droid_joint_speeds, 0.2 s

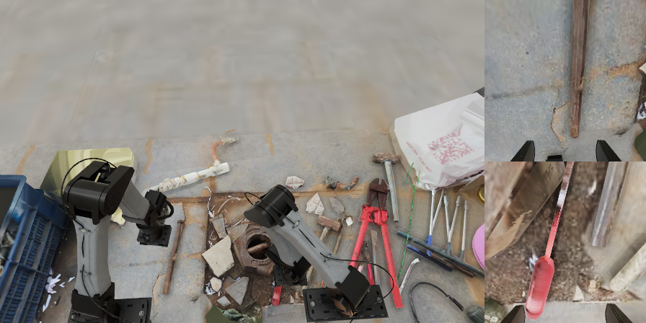R joints 43 161 29 45 3 44, 125 -206 69, 8 0 -100, -2 -100 0, 64. L joints -15 132 43 -3 0 -6, 252 245 158, -1 0 -100, -14 -99 0, 49. Camera -112 -46 1201, 55 -2 -83, -5 -100 -1

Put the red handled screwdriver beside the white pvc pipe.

[0.32, 0.27, 0.15, 0.06, 0.03, 0.25, 0.31, 0.00, 0.00, 0.00, 0.00, 0.00, 0.00, 0.45]
